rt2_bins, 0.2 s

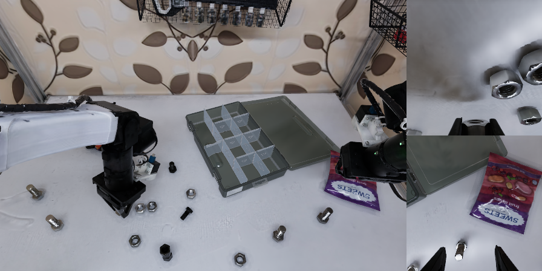R 296 -345 142, 40 -6 -91, -14 -99 0, 50. L 271 173 35, -24 16 -96, -59 -81 1, 26. Camera 10 -13 571, 68 -2 -74, -3 -100 0

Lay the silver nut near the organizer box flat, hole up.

0 128 128 128 128 128 128 121 128 128 124 128 129 129 215
